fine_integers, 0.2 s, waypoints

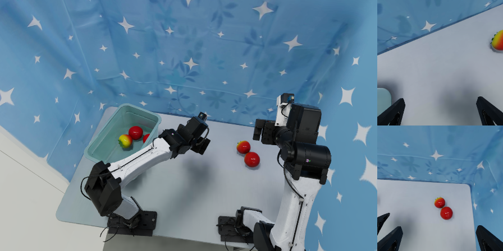R 231 -249 418, 76 -4 -64, -4 -100 1, 94. L 306 -8 200, 62 -22 -75, -44 -89 -10, 93. Camera -170 13 971, 57 1 -82, 6 -100 3
23088,-24948,41797,28231,-572,13138,9402,30587,-831,20040,27914,-7118,10744,9325

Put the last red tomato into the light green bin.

23052,-24921,41782,28312,-609,12988,9460,29937,-6878,18040,27780,-5056,11173,9376
